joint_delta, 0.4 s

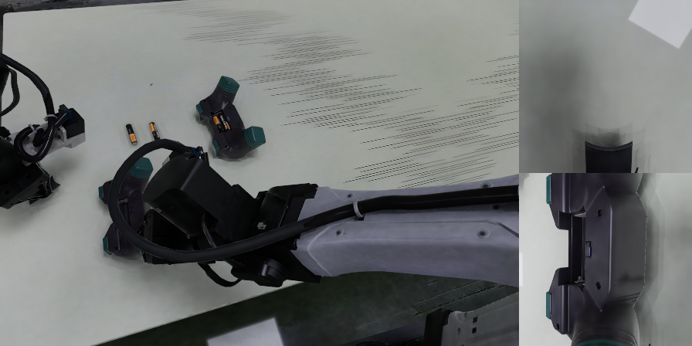R joints 53 96 49 -4 0 57, 249 21 61, 38 51 -77, 5 -85 -53, 37. L joints -16 113 76 -44 7 42, 376 181 30, 13 -16 -98, -85 -53 -2, 21. Camera 56 -9 562, 46 -24 -86, -25 -96 14

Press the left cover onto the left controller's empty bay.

R500500500500500500493 L500501508498504500494
